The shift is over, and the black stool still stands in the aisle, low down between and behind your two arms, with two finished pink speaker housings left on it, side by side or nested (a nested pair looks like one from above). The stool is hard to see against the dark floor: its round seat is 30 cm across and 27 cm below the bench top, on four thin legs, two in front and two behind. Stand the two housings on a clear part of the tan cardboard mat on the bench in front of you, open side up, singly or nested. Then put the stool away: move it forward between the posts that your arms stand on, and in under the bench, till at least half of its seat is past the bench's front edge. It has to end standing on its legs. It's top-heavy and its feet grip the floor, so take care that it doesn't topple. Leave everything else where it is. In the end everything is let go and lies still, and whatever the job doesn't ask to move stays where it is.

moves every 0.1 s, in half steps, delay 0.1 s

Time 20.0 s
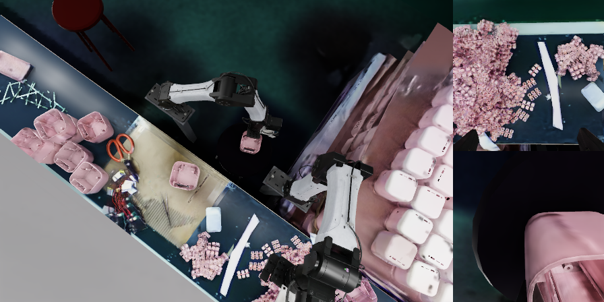C581 R530800325496600493477492403003 L530673191473587460420503560085

R463336497 L414542608509540492500
R446324497498500492498 L412546616511542492500
R427334495 L413550614511540492500
R409348494 L421552614508542490500
R399358496 L426554617508546488500
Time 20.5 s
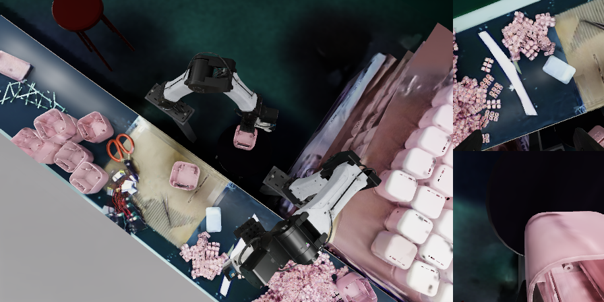C581 R520770325499600493476493403003 L510682215467592478447501585081

R398358499 L449556621506552489500
R396356501 L470558621503556487500
R392356502501496506498 L492562620501562485500
R386360503502496508498 L502556620498566488500
R374368503502496510498 L509552621498570490500
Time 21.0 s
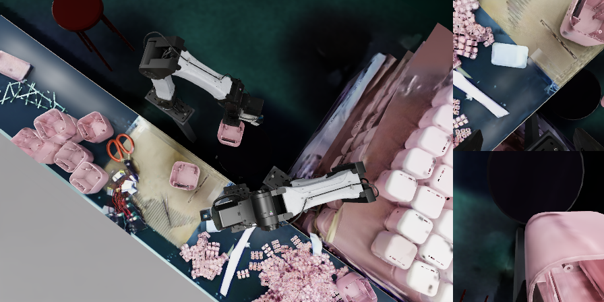C581 R503741324502600492474493404003 L501695242472596496487500599081

R366374503502494512498 L509552621498572490500
R351400498502494512498 L512556618498572488500
R338422495502494510498 L516560615498574488500
R325450491502492508498 L526570607496574489500
R317472493504490509498 L535576599494574489500
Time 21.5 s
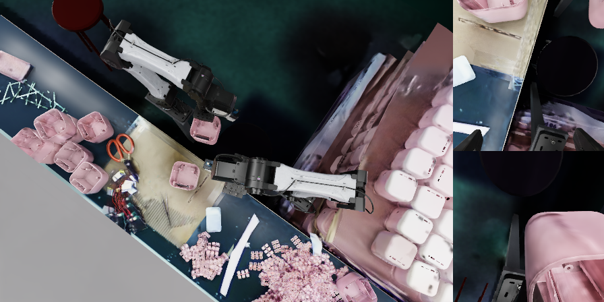C581 R477719321502600491471492405003 L504706267480598506537501593081

R324490477506486511498 L545580591492576491500
R339498462506480509498 L546582586490576492500
R363514440507472507498 L548584584491576494500
R388526423505462503498 L548584582491576494500
R427536423502456498498 L548584582491576496500
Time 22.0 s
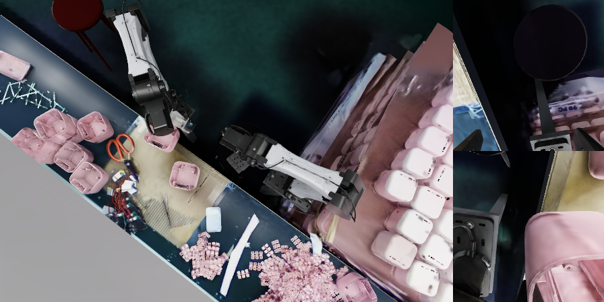C581 R440716313495600493459492409003 L514723286492599508578501563081

R456542423495458495498 L548584582491576496500
R479544437491464494498 L549586580489576498500
R487544448488474492498 L551590579489576498500
R493542458489482494498 L558600574488576500500
R497540466489488494498 L562608571486578503500
